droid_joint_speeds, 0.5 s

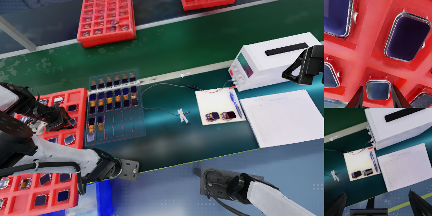R joints -13 77 100 -85 -5 -11, 272 -277 297, 47 -1 -88, -1 -100 1, 92. L joints 60 99 62 -53 0 -70, 147 480 21, -1 -1 -100, 77 64 -1, 41. Camera 57 3 547, 37 12 -92, 15 -99 -7

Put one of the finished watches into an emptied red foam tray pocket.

[0.00, 0.00, 0.00, 0.00, 0.00, 0.00, 0.00, 0.01, 0.01, 0.01, -0.01, 0.01, 0.00, 0.70]
